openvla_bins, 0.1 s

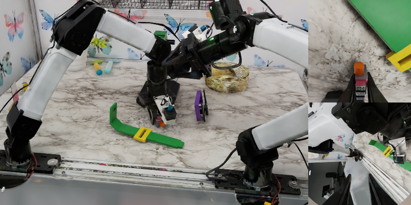R 41 -87 917, -85 34 41, 53 62 59, 38. L 10 54 1153, 1 88 48, -93 19 -32, 22. Camera 617, 0 -88 -48

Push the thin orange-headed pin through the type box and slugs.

128 128 128 128 128 128 105 128 128 128 128 128 128 31
